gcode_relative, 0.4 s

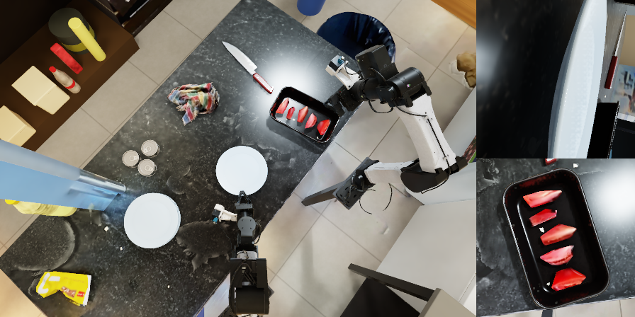R 276 -358 310, 44 1 -90, -2 -100 -2, 95. L 284 42 37, 68 -60 -42, 31 -28 91, 6. Camera 213 137 1143, 16 -16 -97, -71 -71 0

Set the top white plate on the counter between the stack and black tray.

T2 G91 G1 X-0.7 Y-1.1 Z-5.4 A-0.3 B0.1 C-0.1 S0.0
